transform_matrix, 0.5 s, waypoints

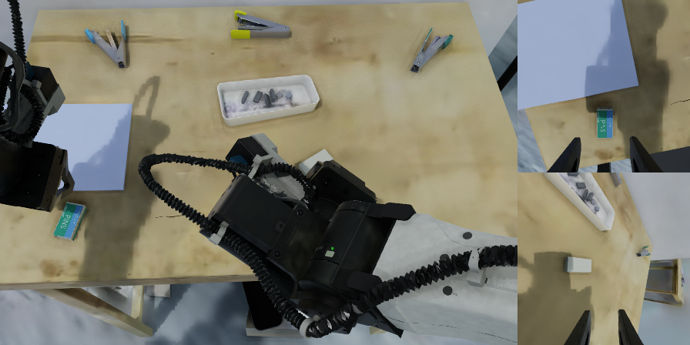R 286 -79 97, 80 -22 -55, 38 -52 76, 25. L 278 257 92, 28 -6 -96, -18 -98 0, 44. Camera 57 5 555, 45 0 -89, 0 -100 1
right matrix: 0.457 0.381 0.804 0.286 0.823 -0.525 -0.219 -0.079 0.338 0.761 -0.553 0.097; gripper: 0.025
left matrix: 0.941 -0.184 0.284 0.278 -0.175 -0.983 -0.057 0.257 0.290 0.004 -0.957 0.092; gripper: 0.044

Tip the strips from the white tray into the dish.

right matrix: 0.455 0.349 0.819 0.287 0.816 -0.531 -0.228 -0.085 0.355 0.772 -0.527 0.110; gripper: 0.026
left gripper: 0.045
